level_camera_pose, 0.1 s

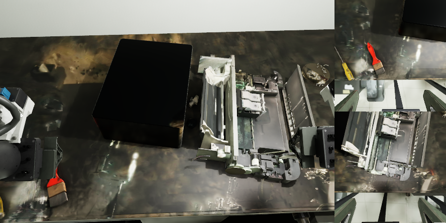R 292 397 187, -2 88 48, 100 0 4, 92. L -256 405 167, -3 89 45, 100 2 2, 92. Camera 699, 0 83 55, 100 0 0
R573599297498588548600500504092 L436601292497589545600502502092

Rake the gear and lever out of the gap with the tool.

L434603293497590542600501504087
